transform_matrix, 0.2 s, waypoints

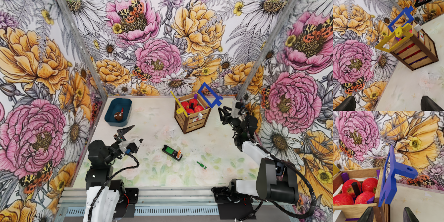R 406 -275 254, 92 40 -1, 39 -91 -13, 36. L 209 198 295, 73 -69 -4, -48 -46 -75, 77. Camera -138 63 879, 64 -1 -77, 0 -100 1
right matrix: 0.059 0.393 0.918 0.406 -0.116 -0.910 0.397 -0.275 0.991 -0.130 -0.008 0.254; gripper: 0.036
left matrix: -0.494 -0.478 0.726 0.209 -0.560 -0.464 -0.686 0.198 0.665 -0.746 -0.039 0.295; gripper: 0.077

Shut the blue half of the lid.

right matrix: 0.049 0.387 0.921 0.424 -0.116 -0.913 0.390 -0.269 0.992 -0.126 0.000 0.257
left matrix: -0.495 -0.477 0.726 0.209 -0.561 -0.462 -0.686 0.198 0.663 -0.747 -0.039 0.295
